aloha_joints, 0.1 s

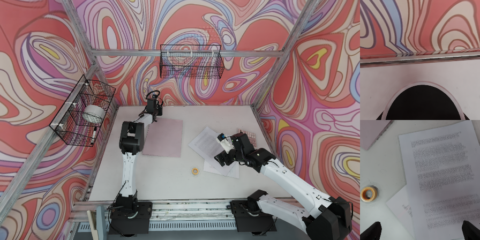R joints 28 59 43 -39 -4 -6, 240 -167 146, 48 33 -82, 56 -83 0, 88. L joints -8 139 105 -1 -2 -2, 650 226 69, 81 -7 -58, -7 -100 1, 59. Camera -115 72 873, 63 -2 -78, -2 -100 1
[-0.133, 2.433, 1.833, -0.011, -0.040, -0.037, 0.61, 0.484, 1.030, 0.748, -0.673, -0.066, -0.102, 0.91]

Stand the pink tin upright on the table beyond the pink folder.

[-0.167, 2.560, 2.098, -0.146, -0.011, -0.004, 0.56, 0.484, 1.030, 0.748, -0.673, -0.066, -0.102, 0.91]
